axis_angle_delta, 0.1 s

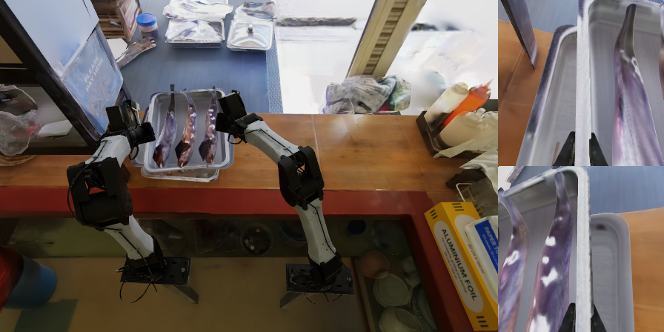R 512 88 144, 65 36 -67, 13 -92 -36, 13. L 454 362 140, 74 -4 -67, 14 -96 22, 13. Camera -165 -19 898, 54 0 -84, 5 -100 3

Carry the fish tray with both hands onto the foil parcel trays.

right position: 0.3 0.5 1.4; rotation: 0.41 -0.86 0.30 2.5; gripper: 3.3
left position: 0.2 -0.1 0.8; rotation: -0.32 -0.95 0.04 1.2; gripper: 3.3
